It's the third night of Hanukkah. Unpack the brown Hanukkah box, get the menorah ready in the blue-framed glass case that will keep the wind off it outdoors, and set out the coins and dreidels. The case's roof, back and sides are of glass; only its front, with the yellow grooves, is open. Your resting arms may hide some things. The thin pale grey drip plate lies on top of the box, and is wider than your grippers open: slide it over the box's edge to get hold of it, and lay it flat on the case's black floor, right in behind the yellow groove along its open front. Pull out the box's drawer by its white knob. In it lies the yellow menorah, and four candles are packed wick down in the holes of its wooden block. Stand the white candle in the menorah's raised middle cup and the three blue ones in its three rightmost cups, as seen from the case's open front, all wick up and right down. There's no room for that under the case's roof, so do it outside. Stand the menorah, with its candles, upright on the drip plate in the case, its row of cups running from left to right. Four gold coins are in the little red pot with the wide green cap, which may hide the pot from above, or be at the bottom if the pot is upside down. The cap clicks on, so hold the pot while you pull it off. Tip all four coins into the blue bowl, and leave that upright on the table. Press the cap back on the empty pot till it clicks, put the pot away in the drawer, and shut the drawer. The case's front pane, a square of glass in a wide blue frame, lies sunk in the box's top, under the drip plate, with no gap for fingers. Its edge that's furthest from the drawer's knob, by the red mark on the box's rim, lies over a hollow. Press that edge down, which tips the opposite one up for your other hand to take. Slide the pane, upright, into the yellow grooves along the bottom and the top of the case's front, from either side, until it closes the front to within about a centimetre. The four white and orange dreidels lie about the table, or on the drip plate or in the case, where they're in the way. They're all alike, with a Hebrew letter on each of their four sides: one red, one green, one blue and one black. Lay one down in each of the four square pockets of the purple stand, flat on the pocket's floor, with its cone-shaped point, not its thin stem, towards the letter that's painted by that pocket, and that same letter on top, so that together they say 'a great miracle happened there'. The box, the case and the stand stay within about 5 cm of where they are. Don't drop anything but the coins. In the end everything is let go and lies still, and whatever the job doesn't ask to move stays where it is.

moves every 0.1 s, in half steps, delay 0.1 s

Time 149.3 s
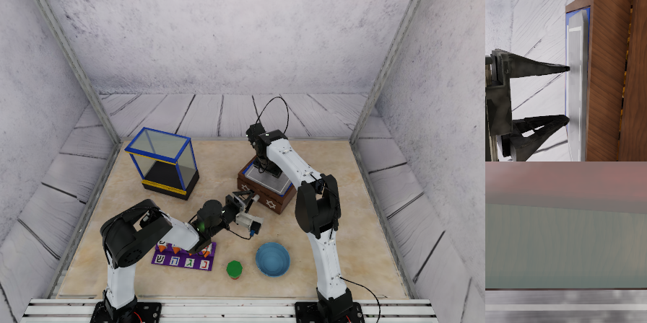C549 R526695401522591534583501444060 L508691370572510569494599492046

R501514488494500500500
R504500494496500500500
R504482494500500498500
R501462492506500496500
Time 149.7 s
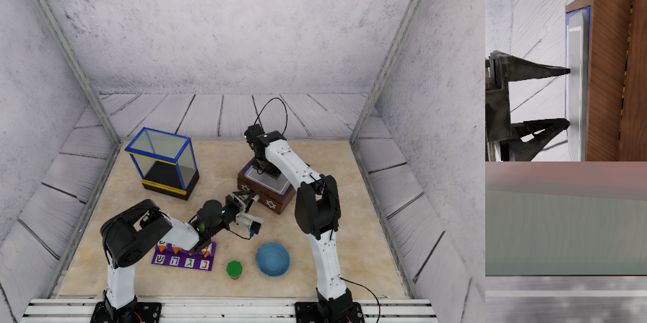C549 R526694400522591534583500444060 L508691370572510569494599492046

R495442486513500491500
R493424478519500485500
R492412474525502482500
R496410476527504480500
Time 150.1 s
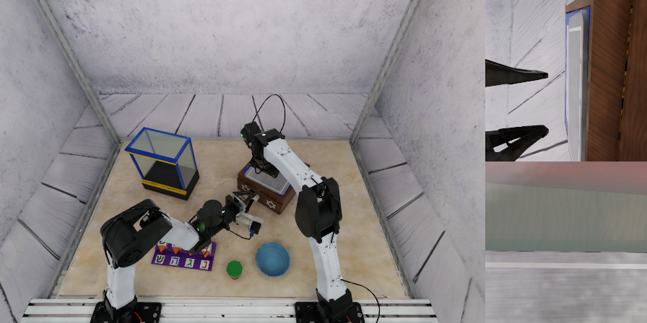C549 R523685397524588541584502446060 L508691370572510569494599492046

R507438486519506483500
R516468497511506485500
R522494503503506490500
R520504503501506490500
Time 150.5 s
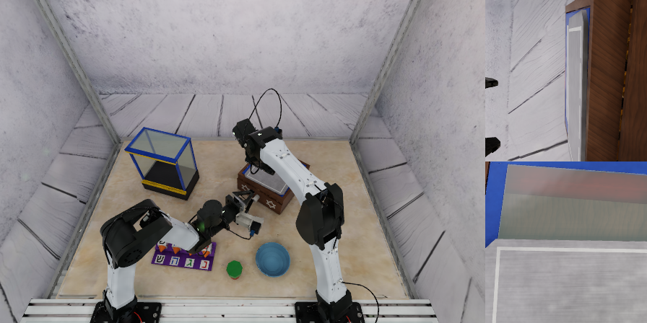C549 R521677395528583548584503446060 L508691370572510569494599492046

R518506503499504492500
R516506503499504492500
R516506503500504494500
R514506503500504494500
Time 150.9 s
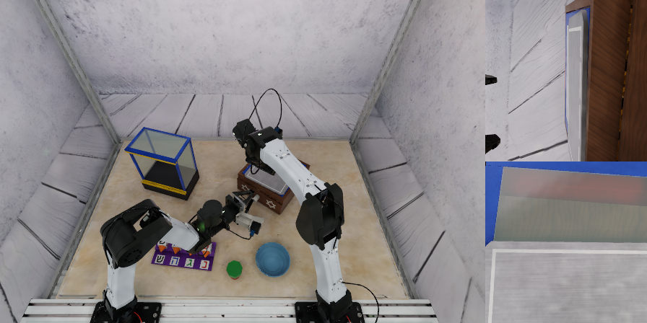C549 R522677395529583547584502446060 L508691370572510569494599492046

R514506505502504494500
R514506505502504494500
R514506505500504494500
R514506505500504494500
R514506505500502494500
R512506505502502494500
R512506505502502494500
R514506505500502494500
R514506505500502494500
R512506505502502494500
R512506505502502494500
R514506505502502494500
R514506505500502494500
R514506505502502494500
R512506505500502494500
R514506505500502494500
R512506505502502494500
R526524524496502496500
R539542544490502501500
R546558561486502505500
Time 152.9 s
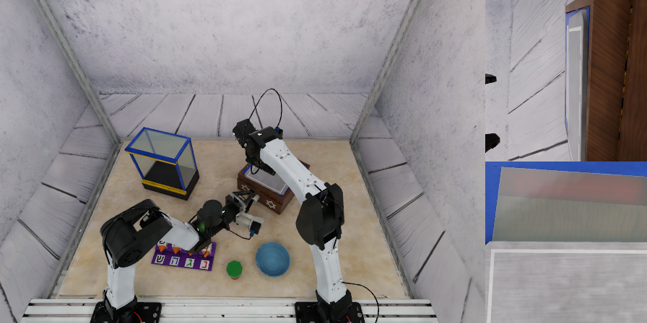C549 R523676396529583547583502445060 L508691370572510569494599492046

R549576573480500507500
R539594572476496508500
R530600566472492508500
R519590547474490506500
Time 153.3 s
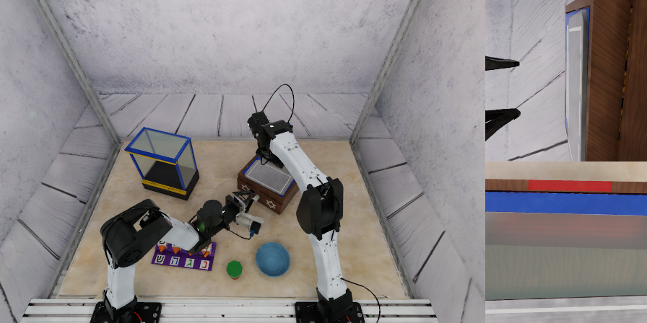C549 R531683407526587542581504442060 L508691370572510569494599492046

R512580527476490506500
R509572507478492503500
R504568504480492503500
R502568504480494503500
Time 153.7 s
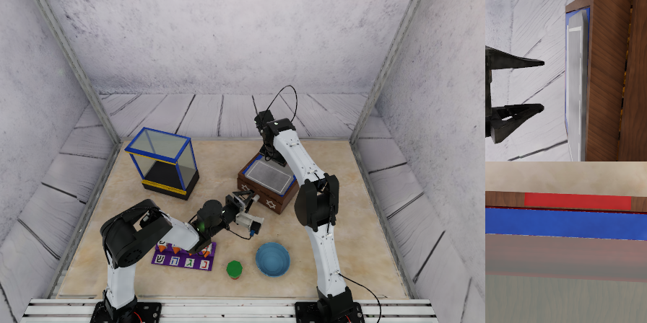C549 R533688410522590537582504443060 L508691370572510569494599492046

R504572506480494503500
R506566504482496501500
R510558501484498501500
R510548501488498499500
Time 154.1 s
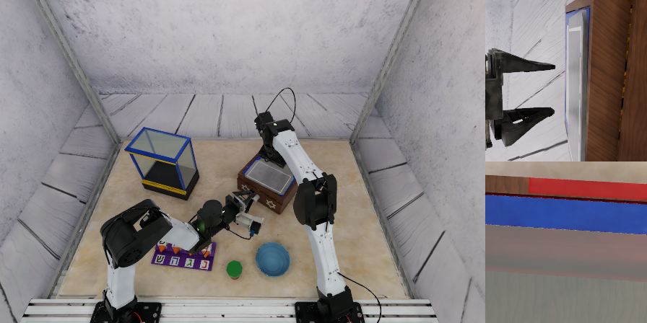C549 R532691411519592534583503444060 L508691370572510569494599492046

R508546503490498499500
R508546503490498497500
R508546503490498497500
R508546503490498497500
R508546503490498499500
R508546503490498497500
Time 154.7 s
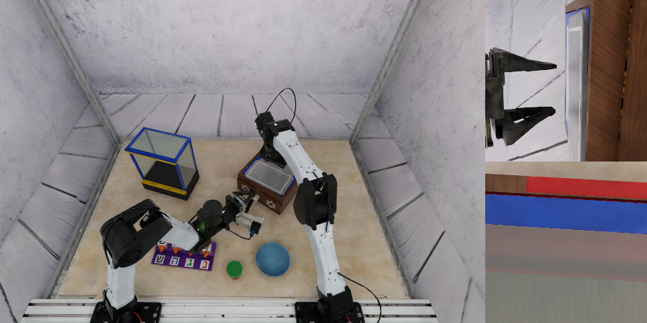C549 R532692411519592534583503444060 L508691370572510569494599492046

R508542501490498499500
R508536501492498499500
R508534501492498499500
R508534501492498499500
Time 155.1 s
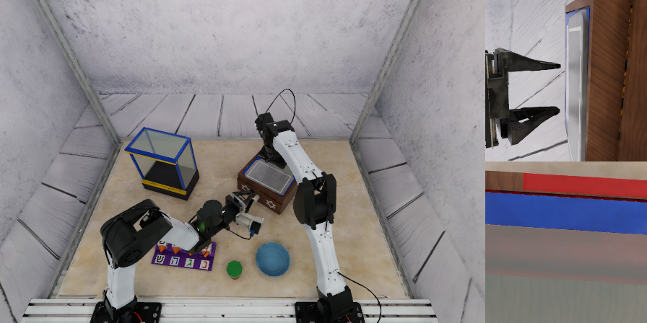C549 R532693411519593533583503445060 L508691370572510569494599492046

R506534502492498499500
R506534502492498499500
R508534501492498499500
R508534501492498499500
R508534501492498499500
R508534501492500499500
R506534502492500499500
R506530502494500498500
R504524502
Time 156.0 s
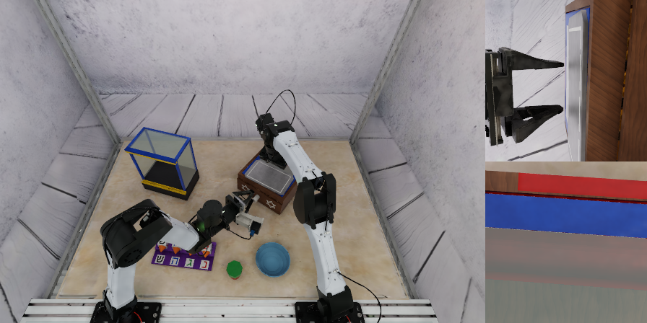C549 R532695411519593531583502444060 L508691370572510569494599492046

R504518502
R504520500
R502518500
R504530498490498499500
R504540496484498499500
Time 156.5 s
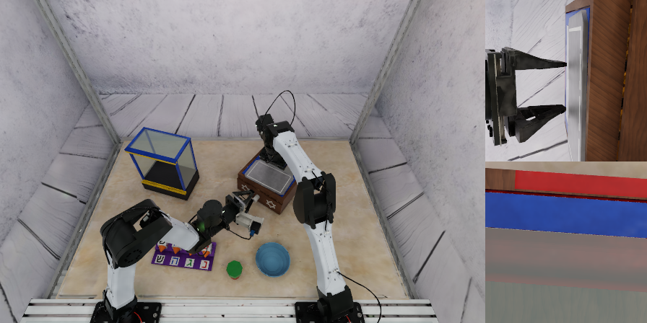C549 R532695411519593531583501445060 L508691370572510569494599492046

R504538496484498499500
R504534494486498499500
R505532492488498499500
R505532492488498499500
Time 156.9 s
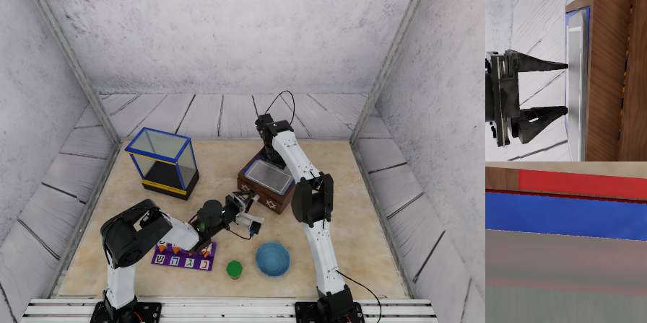C549 R532696411519594529583501445060 L508691370572510569494599492046

R499530486490500499500
R495530478490500499500
R490530471490500499500
R492530462490500499500
R487530457488500497500
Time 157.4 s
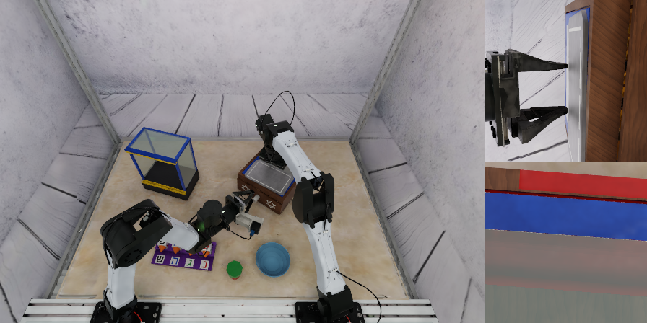C549 R532696411519593531584502445060 L508691370572510569494599492046

R481530449486500499500
R479530447484500499500
R476530443484502501500
R474528442484500501500
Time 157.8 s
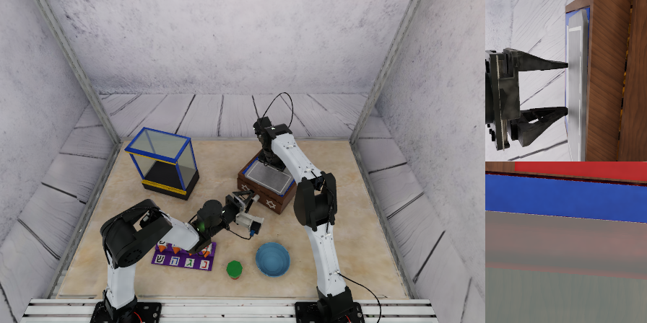C549 R531696408521592532583501445060 L508691370572510569494599492046

R472530438482500501500
R470528438482500501500
R470528438482498501500
R474528446482498501500
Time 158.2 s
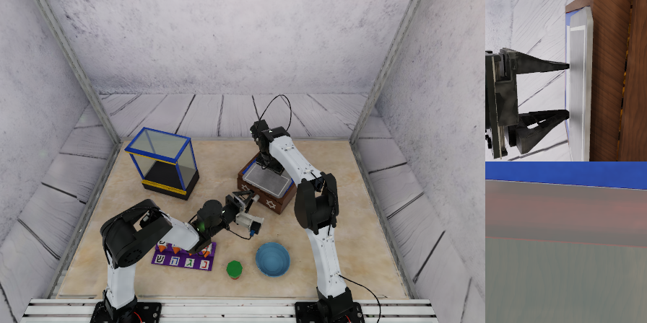C549 R529696405522592533583501444060 L508691370572510569494599492046

R479528451482498503500
R485528459482498503500
R487528461482498501500
R487528461482498501500
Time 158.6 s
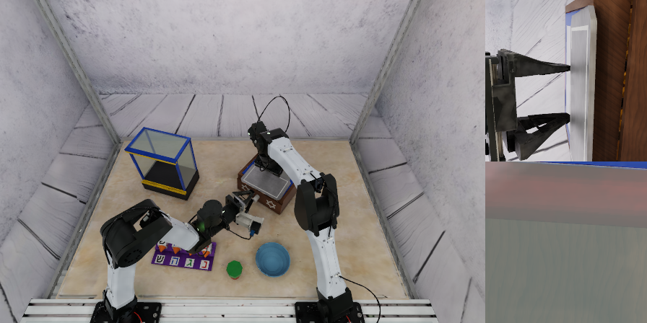C549 R528696404521592533583501444060 L508691370572510569494599492046

R487528461482498501500
R487528461482498501500
R487528461482498501500
R487528461482498501500
R488528463482498501500
R490528465482498501500
R490526467484498501500
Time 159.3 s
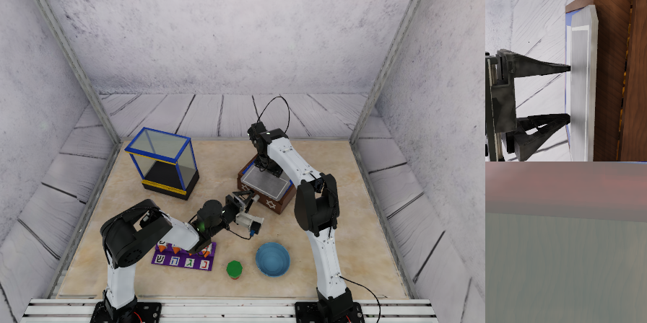C549 R528696403521592532583501444060 L508691370572510569494599492046

R492526466484496501500
R492526468484496501500
R492526470484498501500
R492526474484498501500
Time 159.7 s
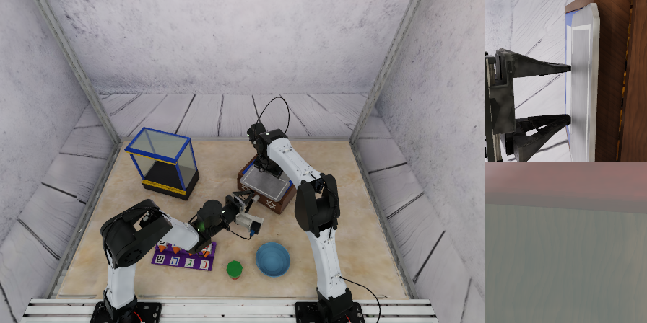C549 R527696402521592532583501444060 L508691370572510569494599492046

R494526474484498501500
R497510482488498501500 L504502506
R499496492492498501500 L509504511
R500476498496498500500 L513504517500502500500
R505456512506498496500 L517498521
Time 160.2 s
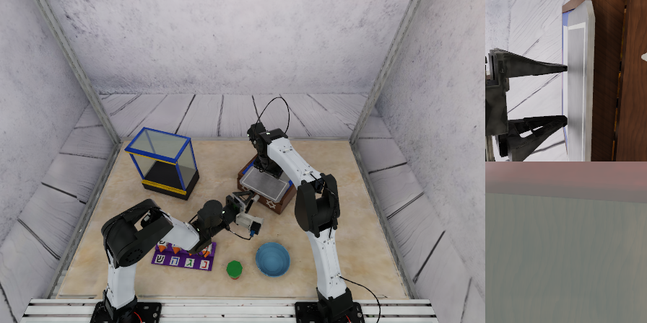C549 R527695400519594528583500444060 L508693371572511569493599491046

R507428518519498489500 L519492521
R509406515531496482500 L518492523502504498500
R532392502539478479500 L518496523
R554370492547460479500 L518498523
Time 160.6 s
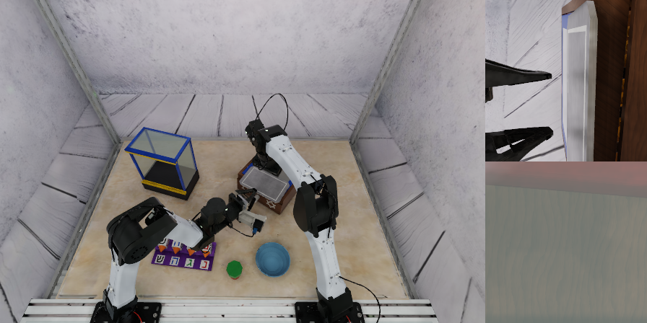C549 R526691398522592531585498448060 L511693374572510568494599491046

R577350487551444483500 L517498521500506500500
R580336505559432488500 L519498521
R560376528551448491500 L517498521
R531420538538466494500 L517500521
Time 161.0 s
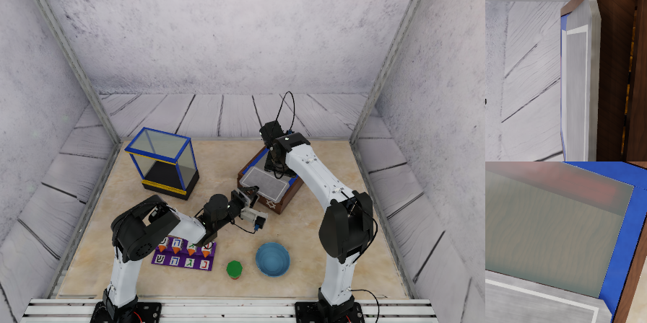C549 R538674389514585550596500473060 L513693376573510567494599491046

R501456546526480494500 L517500521502506500500
R492476539518488497500 L517500521
R498478534516494497500 L513498517
R500478532516498499500 L511496509
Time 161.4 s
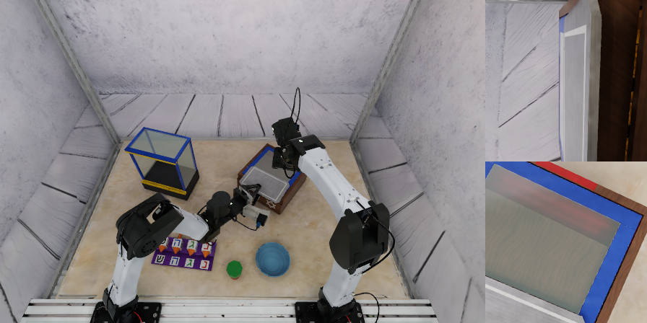C549 R538671391511583555598500481060 L515694379574510566494599491046

R502478530514500499500 L506494506
R502480530514500499500 L506492506
R502480530514500499500 L506492506
R502480530514500499500 L504492506
R504480530514500499500 L504492506
R504480530514500499500 L506492506
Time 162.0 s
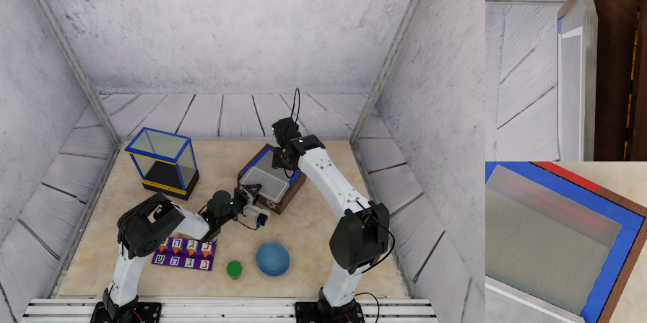C549 R538671391511582556598500482060 L515694379574511566494599491046

R504480528514502499500 L504492506
R504482524512502499500 L504492506
R506482524512502499500 L504492506
R506482524512502499500 L504492506
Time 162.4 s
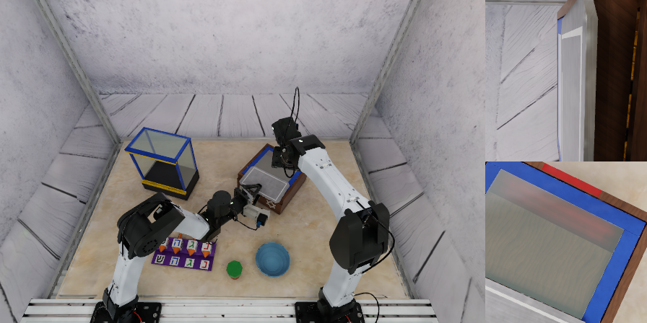C549 R537670392510582556598500482060 L515694379575511566494599491046

R506484524512502499500 L504492506
R506484524512502499500 L504492506
R505484522512502499500 L502496504
R505484522510502499500
R505484520510502499500
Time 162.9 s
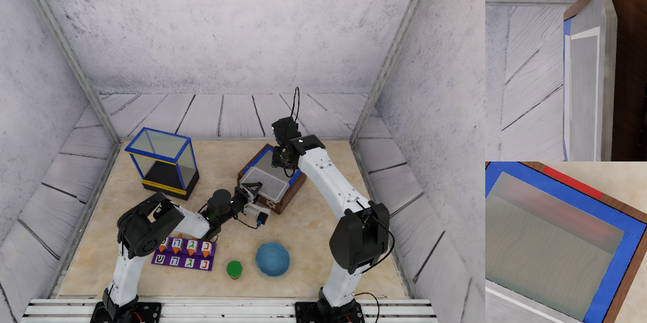C549 R537670392510582557598500482060 L515693380575509565495600492046

R505486520510502499500
R505484520510502499500
R505486520510502499500
R505484520510502499500
R505484520510502499500
R505486520510502499500
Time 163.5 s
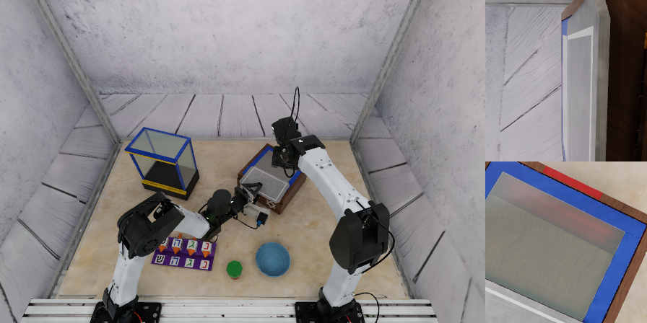C549 R537670392510582557598500482060 L515694380575510565494599492046

R505484520510502499500
R505486520510502499500
R505486520510502499500 L502500500500500500460
R505484520510502499500 L502500500500500500460
R505484520510502499500 L500500500500500500473
R505486520510502499500 L500496500
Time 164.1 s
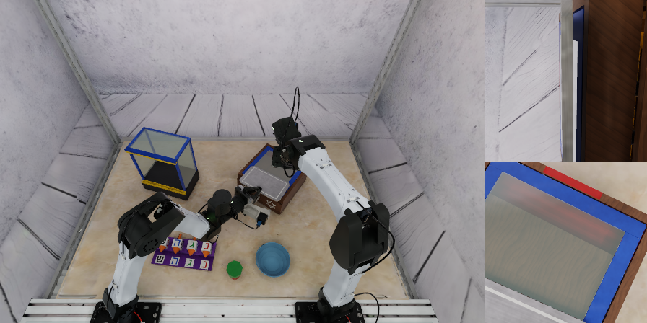C549 R537670392510582557598500482060 L515694380575510565494599492004

R505484520510502499500
R505486520510502499500
R505486520510502499500
R505484520510502499500
R505484520510502499500
R505486520510502499500
R505484520510502499500
R505484520510502499500
R505484520510502499500
R505484520510502499500
R505486520510502499500
R505486520510502499500
R507488516508502497500
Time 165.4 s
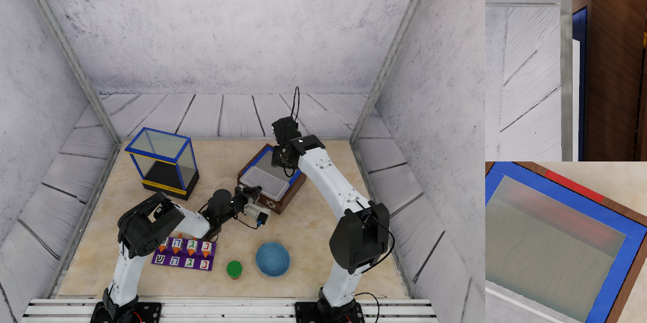C549 R537669393510581558598501482060 L515694380575510565494599492004

R507490514506502498500
R509490511506504498500
R509490511506504498500
R509490511506504498500
R509490511506504498500
R509490511506504498500
R509490511506504498500
R507490510506504498500
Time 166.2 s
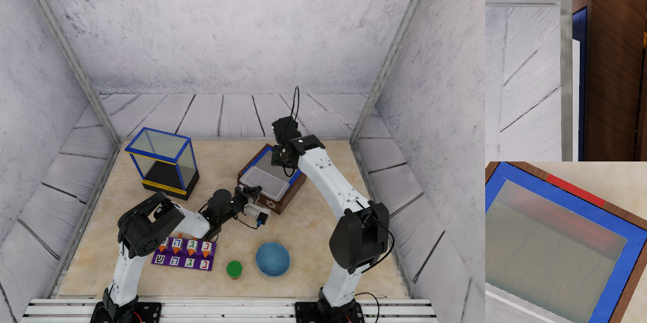C549 R537669394510580559598501482060 L515694380575510565494599492004

R505490508
R502490506
R502492504
R502492504
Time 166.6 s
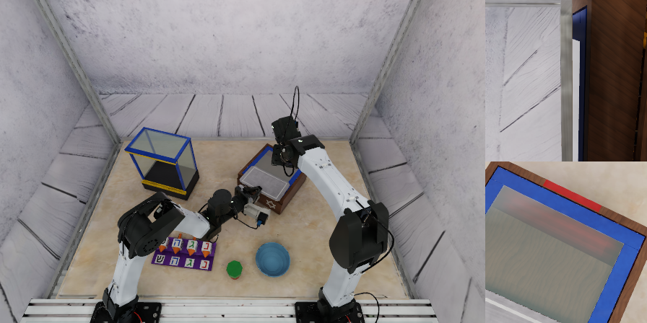C549 R538669394511580560598500482060 L515694380575510565494599492004

R502492504
R502494504
R502494504
R500494504 L496470496
R500494502 L491442493
R500494502 L479418487506498500496
R502494502 L471396484516496499496
R502494502 L429406481536496494496
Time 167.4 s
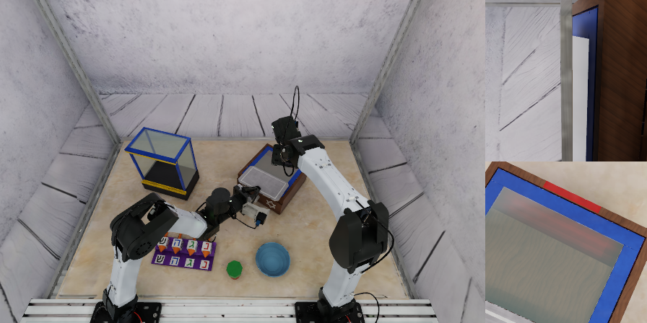C549 R538669395511579560598500481060 L513688377575512565493599491004

R502494502 L388428479551496491496
R502494502 L358458481545504489496
R502494502 L356460479539514485496
R500494502 L370444468529528480496
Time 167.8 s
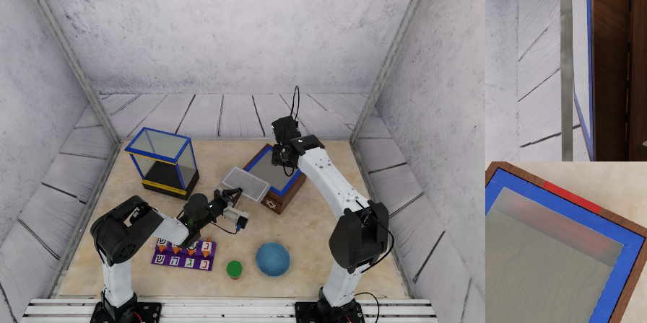C549 R538669395511579560598500481060 L490693376573508568491600498004

R500494502 L381434454523538478496
R500494502 L390446437509544477496
R500494502 L395466425495546480496
R500496500 L400484412483546483496
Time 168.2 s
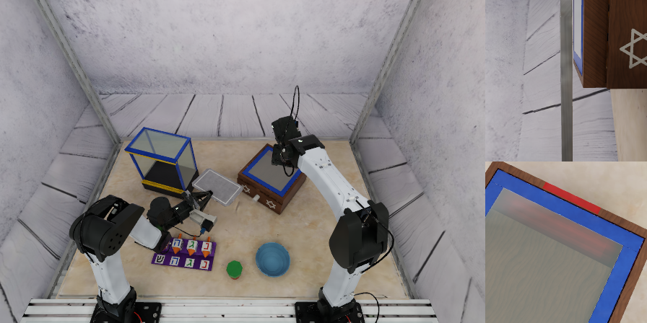C549 R538669395511579560598500481060 L466692371579503561500600496004

L404494406477544485496
L403496400473538484496
L401502398471534484496
L392504409475516484496
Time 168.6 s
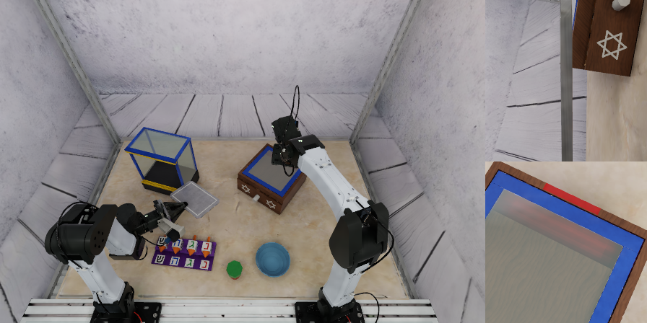C549 R538669395511579560598500481060 L446693359586504550508597479004

L383506423479500487496
L379512456496476500496
L383514482511460517496
L393528513520450535496
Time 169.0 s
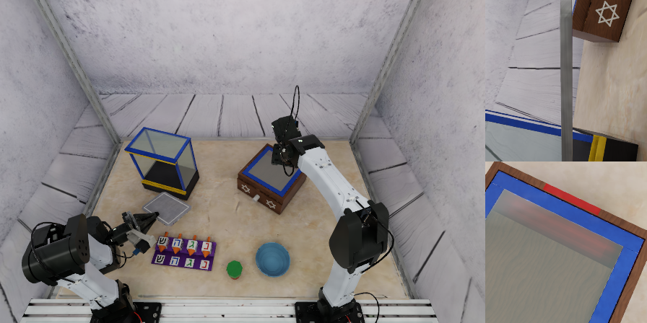C549 R538669395511579560598500481060 L423693353576505565513597478004

L400538537521444547496
L440538564517456539496
L471532582512470529496
L488518567509484519496
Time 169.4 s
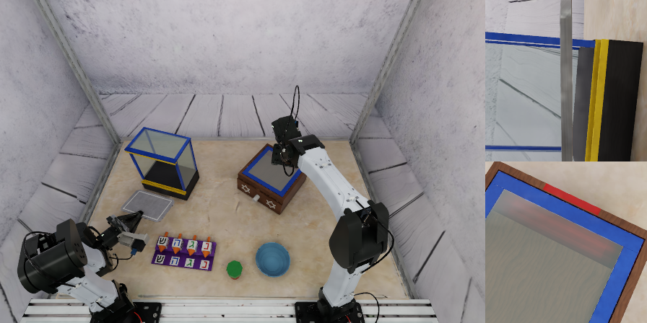C549 R538669395511579560598500481060 L413700359558512580502599484004

L487492547513488517496
L484482525513490513496
L489488515509494509496
L493490510507498508496
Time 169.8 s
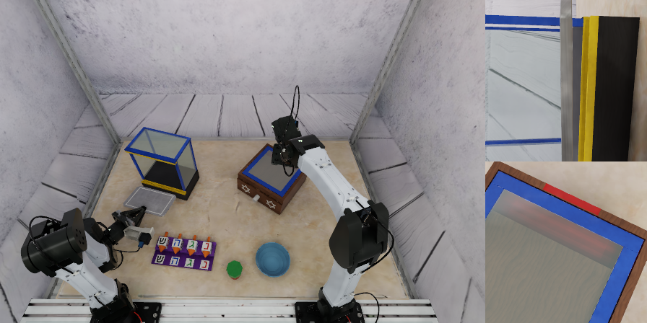C549 R538669395511579560598500481060 L412700364554512583498599487004

L495490508506500506496
L497490508506500506496
L497490508506500506496
L499490508506500506496
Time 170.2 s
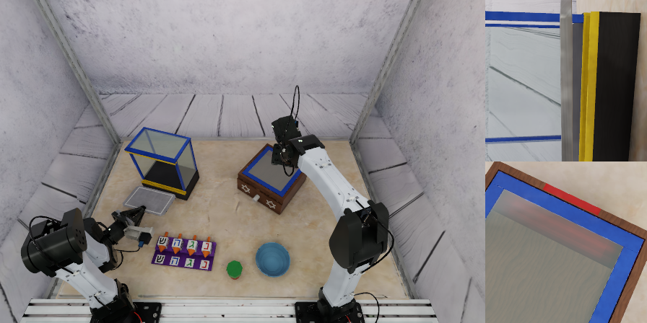C549 R538669395511579560598500481060 L412700364554512584497599487004

L497490508506500506496
L497492508504500506496
L499492508504502504496
L499492508504502504496
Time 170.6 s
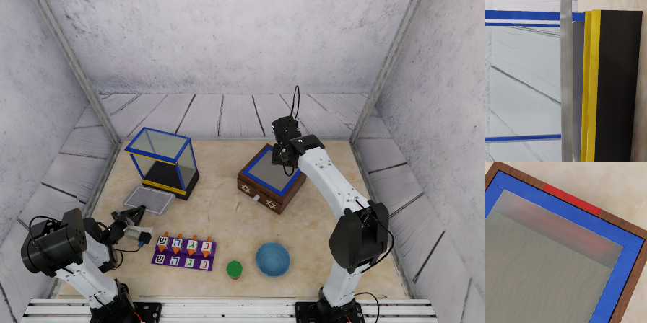C549 R538669395511579560598500481060 L411700364553512584497599488004

L498492506504502504496
L498492506504502504496
L498492506504502504496
L499492508504502504496
L499492508504502504496
L498494506
L500494504
L500494504
L500494504
L500496504
L500496504
L500494504
L506498526
L513500547
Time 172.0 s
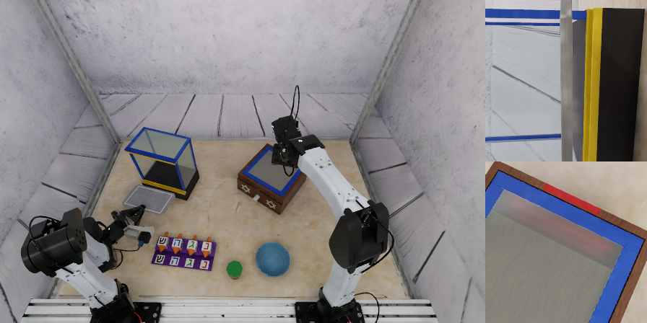C549 R538669395511579560598500481060 L411699364553512584496599488004

L518502567
L517506573
L515504571502494502496
L513506571502494502496
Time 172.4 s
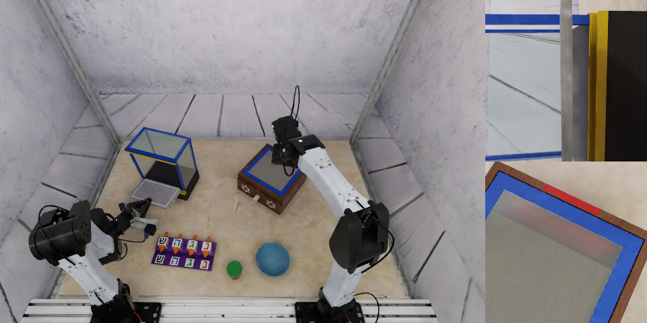C549 R538668395511579560598500481060 L416701374556512582495599489004

L510504567504494500496
L510506565504494500496
L510506561502494500496
L510504559
